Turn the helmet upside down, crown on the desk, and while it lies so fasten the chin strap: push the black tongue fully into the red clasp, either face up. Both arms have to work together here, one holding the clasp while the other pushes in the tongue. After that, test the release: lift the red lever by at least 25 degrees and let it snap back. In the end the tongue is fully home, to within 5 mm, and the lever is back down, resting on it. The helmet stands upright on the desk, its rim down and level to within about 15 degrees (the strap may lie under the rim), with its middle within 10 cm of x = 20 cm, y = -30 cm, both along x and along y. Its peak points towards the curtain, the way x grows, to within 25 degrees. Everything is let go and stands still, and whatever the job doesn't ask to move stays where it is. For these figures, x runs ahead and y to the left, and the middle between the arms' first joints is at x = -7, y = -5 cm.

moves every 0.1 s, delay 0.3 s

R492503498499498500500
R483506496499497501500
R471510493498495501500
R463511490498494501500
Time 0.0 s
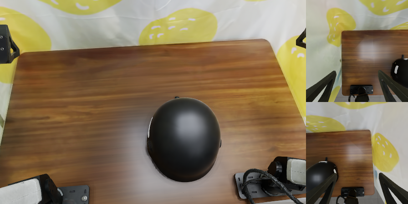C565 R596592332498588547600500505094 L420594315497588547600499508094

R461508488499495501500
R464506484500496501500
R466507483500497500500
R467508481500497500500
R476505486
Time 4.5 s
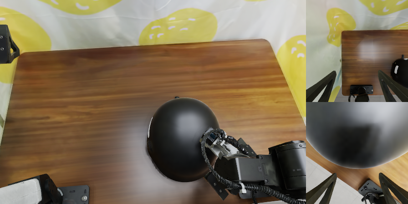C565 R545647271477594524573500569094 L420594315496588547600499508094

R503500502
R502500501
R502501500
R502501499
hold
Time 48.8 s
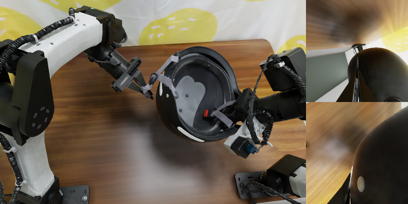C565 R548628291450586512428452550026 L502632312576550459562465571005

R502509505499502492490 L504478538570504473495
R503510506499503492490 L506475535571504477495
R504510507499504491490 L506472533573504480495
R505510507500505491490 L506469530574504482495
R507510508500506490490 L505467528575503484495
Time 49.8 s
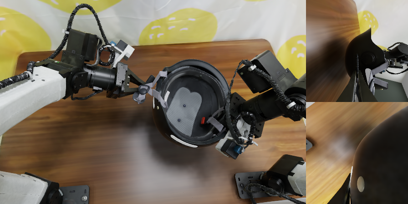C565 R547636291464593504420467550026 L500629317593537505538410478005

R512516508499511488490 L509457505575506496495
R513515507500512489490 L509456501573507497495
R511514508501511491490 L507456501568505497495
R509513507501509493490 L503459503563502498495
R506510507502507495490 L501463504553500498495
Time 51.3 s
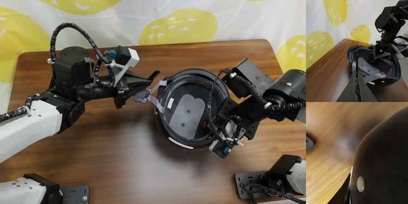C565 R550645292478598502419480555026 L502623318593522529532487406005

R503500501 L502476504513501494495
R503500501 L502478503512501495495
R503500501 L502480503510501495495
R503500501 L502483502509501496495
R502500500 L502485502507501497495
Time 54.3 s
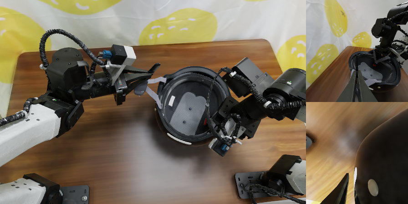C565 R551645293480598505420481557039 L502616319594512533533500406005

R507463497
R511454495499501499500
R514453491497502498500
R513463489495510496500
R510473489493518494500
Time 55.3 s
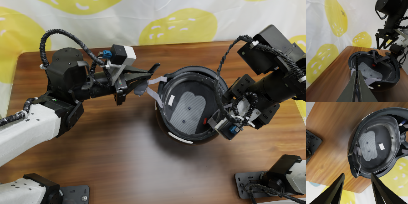C565 R550623296481598510431480570059 L502616319594512533533500406005

R496502500492552490500
R496508500492552490500
R496511500493552490500
R495512501493551490500
R494512502494551490500
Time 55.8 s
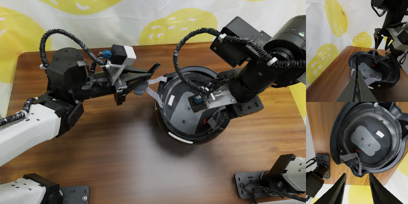C565 R543622300494600506477493597051 L502616319594512533533500406005

R495509500495543491495
R497507498496535492495
R501503495497523494500
R504501494497514495500
R505500493497508496500
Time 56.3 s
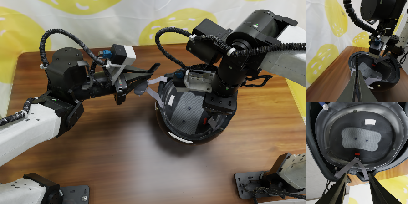C565 R539628305505600499532500595048 L502616319594512533533500406005

R504500493497505496500
R504500493497503496500
R504500493497502496500
R503500494498501496500
R502501496498501497500
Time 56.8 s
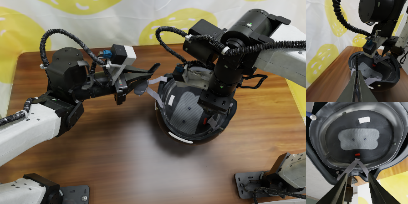C565 R538628305506600498545499589047 L502616319594512533533500406005

R502500498
hold
hold
hold
hold
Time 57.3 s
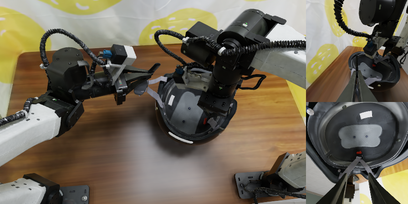C565 R539628304509599495547500588047 L502616319594512533533500406005

R499507502499499499500
R499514503497499498500
R497528505493498495500
R496538506491497494500
R497532505493497496500
R499532503494497498500
R501529502494497500500
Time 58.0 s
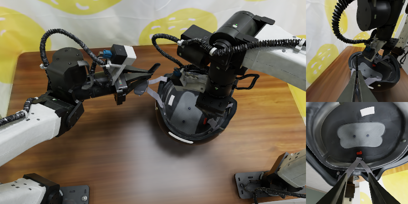C565 R539632304514599491547502588047 L502616319594512533533500406005

R501527501494497500500
R501527501494497500500
R501524500495497500500
R502522499495497501500
R502521499495498501500
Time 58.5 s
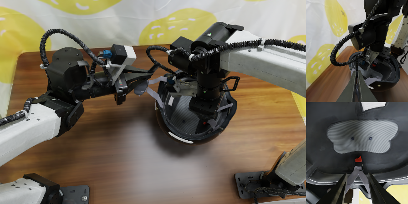C565 R539642306520597485545505589047 L502616319594512533533500406005

R502519499495498501500
R502517498496498501500
R502517497495498501500
R503517497495498500500
R502517497495499500500
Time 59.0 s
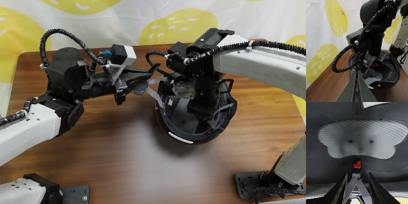C565 R539648306522596483544506590047 L502616319594512533533500406005

R502514497496499501500
R503511496496499501500
R503509496496499502500
R503508496496499502500
R503508496496499501500
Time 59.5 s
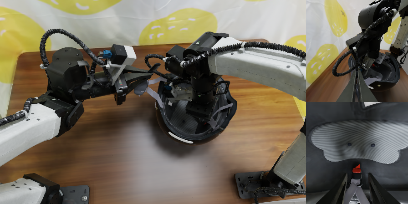C565 R539651306523595481544507590047 L502616319594512533533500406005

R502507496496499501500
R501506496497499501500
R500504497
R500503498
hold
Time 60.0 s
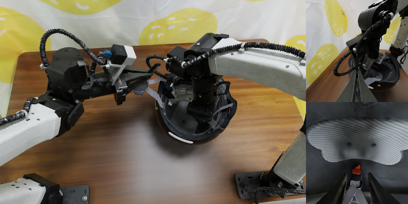C565 R539652306523595480543508590047 L502616319594512533533500406005

hold
hold
hold
hold
hold
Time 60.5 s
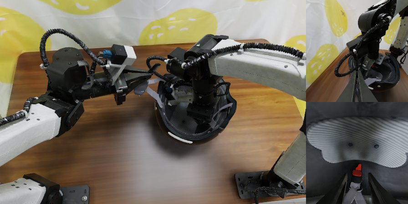C565 R539653305522595479542510590047 L502616319594512533533500406005

R501502500503498499500
R501504500506495497500
R502506499509494496500
R504505500510493496500
R505505501511493496500
R508505503509495495494
R511506504508497494494
R512503504506498494500
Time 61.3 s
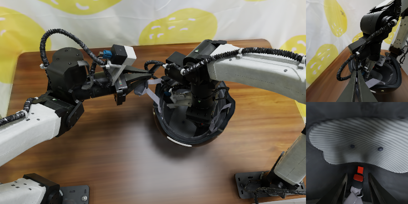C565 R538654304522596482539508592047 L502616319594512532532500405005

R509500503505498495500
R505497504505498497500
R505497503505499497500
R505497503505499497500
R505497503505499497500
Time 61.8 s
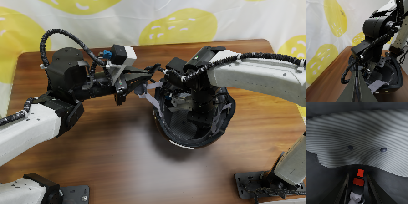C565 R540657304525596485537505593041 L502616319594512532532500405005

R505497503504499497500
R504497502503499498500
R504496502503500498500
R504497501
R502496499
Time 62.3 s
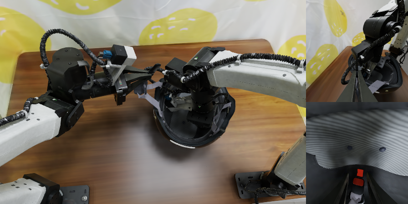C565 R540657304526596487536503593041 L502616319594512532532500405005

R500496498
R499496498
R499496498
R499497498
R499497498
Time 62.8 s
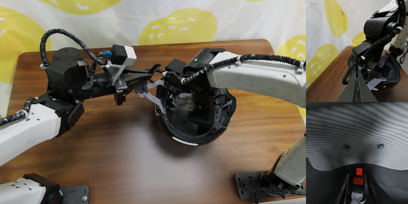C565 R541657305528595490536499593041 L502616319594512532532500405005

R499498498
R499499499
hold
hold
R498499499
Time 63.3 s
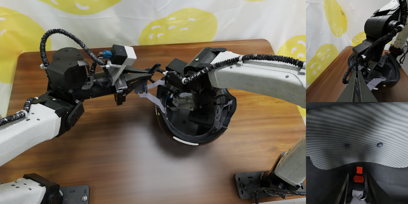C565 R542656305528596490536499593041 L502616319594512532532500405005

hold
R499499500499500501460
R499499500500500501460
R498499500500499501474
R498500501500499501474
R498500501500500501474
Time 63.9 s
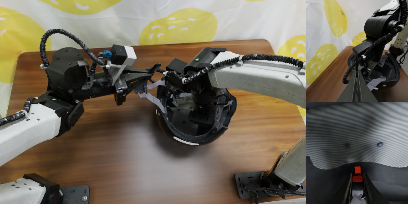C565 R542656304528595490536499593027 L502616319594512532532500405005

hold
hold
hold
hold
hold
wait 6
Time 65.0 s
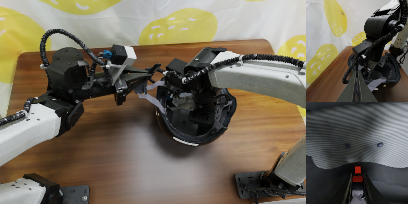C565 R541656304528596490536499593027 L502616319594512532532500405005

hold
R499496503501501504490 L501500500501501500495
R498493505502502508490 L501500500503501501495
R495484508504505517490 L504501500509501505495
R495477511505508523490 L507500501515502508495
R495473509505510527490 L512500501522503512495
R494474505504509528490 L514500502527503516495
R491478502504508529490 L515503502531503519495
R487480503505508530490 L516506502533503521495
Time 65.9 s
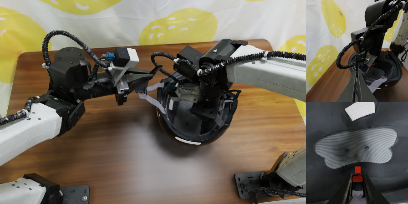C565 R539649308509599494543501590027 L503616319594513531530508405005

R487483503505508529490 L516508502534503522495
R487483504506509529490 L516509503535503523495
R487484505505509529490 L516510503536503524495
R487482507506510529490 L516510504536503524495
R487479509506510529490 L518514504536503523495
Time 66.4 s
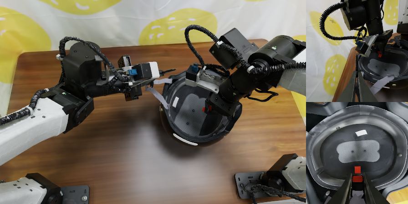C565 R540636308475597502551512585027 L510615319592519533520549415005

R487476509506510530490 L519516504536503523495
R487474510506509529490 L520520504535503523495
R488472511506509529490 L521519505535503521495
R488475511506507524490 L517513507530503517495
R489479511505505520490 L514506507526502512495
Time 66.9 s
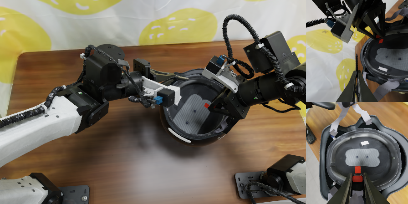C565 R541628307447584513556523579027 L518620319588529538498582443005

R489486511504503514490 L508496507519501506495
R491492511503502510490 L506489506514501502495
R492496511503501507490 L504487504510501500495
R493497510503501506490 L504489503507501499495
R494498510503501505490 L504490502506501498495
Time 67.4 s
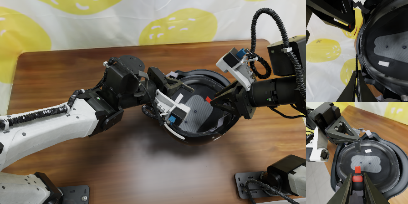C565 R541621307432571520557532576027 L523628320583535543479592466005

R494498511503501505490 L504490502505501498495
R495498510503501504490 L504492501504500498495
R495497509504501504490 L503495501
R496497507503500503490 L502498500
R497497506503500502490
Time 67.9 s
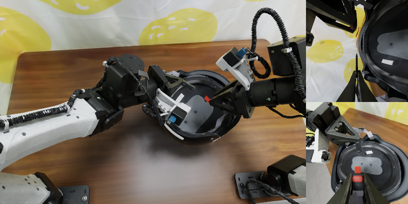C565 R540621308430569520556534575027 L523626321583533545479593472005

R498498504
R499500502
hold
R501502499
R501502499
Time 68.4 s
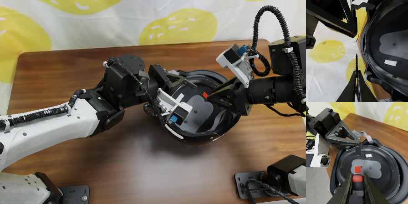C565 R539620310428566523555533577027 L524625321583531546480594473005

R501502499
R501502499
R501502499
R501502499
R501502499
R501502499
R501502499
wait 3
L501501498499501500495
R501501499499500498490 L503501496499502500495
L506502494499504499495
R501501500498500498490 L508503491499505499495
L510501491499505499495
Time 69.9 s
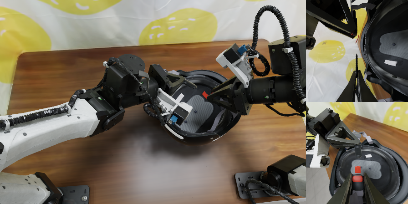C565 R539620310428566523555533576027 L524625321584531545480594473005

R500497502 L511500490499505499495
R500495502 L510501491498504499495
R499493502 L509501491498503499495
R499493502 L509500491498503499495
R499494502 L509499493
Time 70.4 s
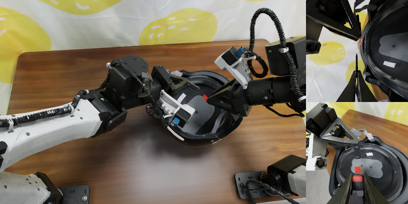C565 R539622309430568521556535575027 L526625320585531543479594474005

R499496502 L508496495
R498497501 L507495496
R497496501 L506496496
R497496501 L505497497
R498497501 L503500498
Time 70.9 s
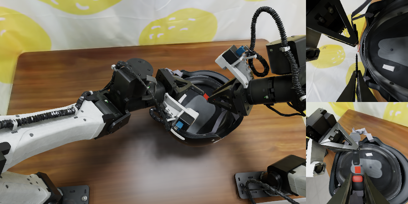C565 R540621310431569522557534575027 L529625317586531541478594475005

R498498500
R498499500
R498499499
R498499499
R498499500
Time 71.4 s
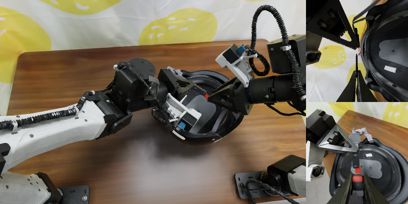C565 R540621310431568522557533575027 L530624317586530541479595476005

hold
hold
hold
hold
hold
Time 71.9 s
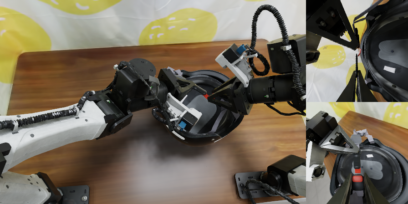C565 R539620310430568522556534576027 L530624317586530541480594474005

hold
hold
hold
hold
hold
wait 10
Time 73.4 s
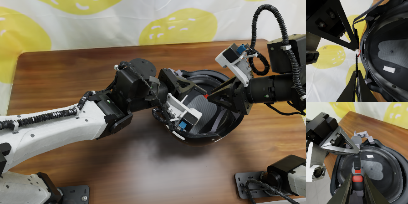C565 R539620310429567522556534576027 L530624317586530541480594473005

hold
hold
hold
hold
hold
